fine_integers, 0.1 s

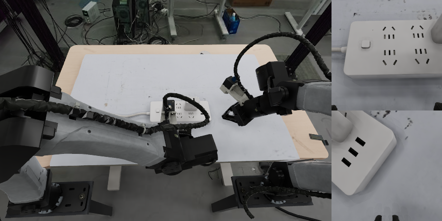R 234 -222 42, 28 44 -86, 59 -78 -21, 12. L 181 -14 53, 76 1 -65, 0 -100 -2, 91. Camera -72 10 559, 54 -4 -84, -4 -100 2
23395,-22172,4160,-26106,-7915,-5751,1177,18099,-1373,5306,-28410,106,-13042,9093

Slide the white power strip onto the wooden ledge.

25388,-20688,4341,-22666,-11205,-9349,109,18997,-3851,3540,-28518,219,-13087,9174
